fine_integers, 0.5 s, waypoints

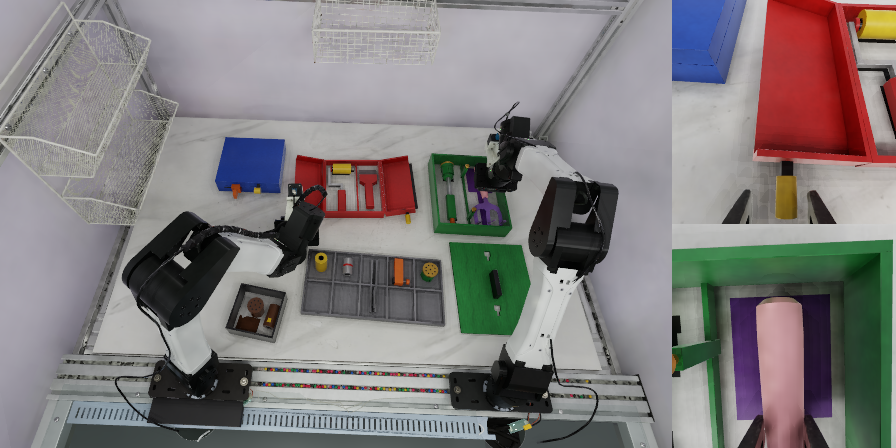R 512 -350 34, 35 -2 -94, -4 -100 1, 22. L 378 135 37, 78 3 -63, 6 -100 2, 31. Camera -110 45 853, 51 0 -86, 3 -100 2
51175,-35046,3433,30784,-669,5549,2189,37806,13461,3750,-28271,-909,-13513,3149

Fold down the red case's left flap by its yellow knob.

51778,-35120,2643,30789,-671,5690,0,38364,13237,3026,-28301,-801,-13197,3170
